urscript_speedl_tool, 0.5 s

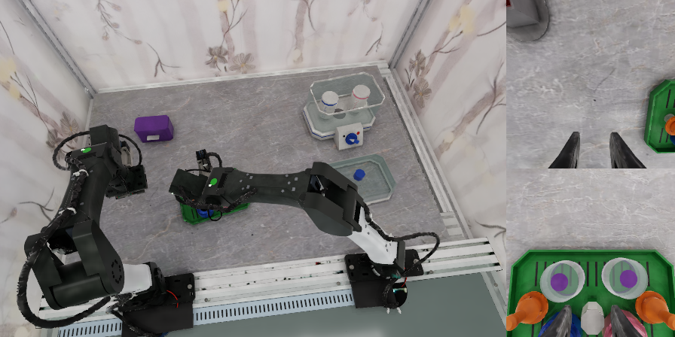R -141 805 360, -17 84 51, 95 1 31, 37. L -345 766 340, -4 99 16, 97 0 26, 28. Camera 872, -2 89 47, 100 2 0

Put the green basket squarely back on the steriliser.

speedl(in_tool([0.001, 0.000, 0.000, 0.00, 0.00, 0.00]), a=5) # right
rq_move(158) # right
speedl(in_tool([0.000, 0.000, 0.000, 0.00, 0.00, 0.00]), a=5) # left
rq_move(182) # left
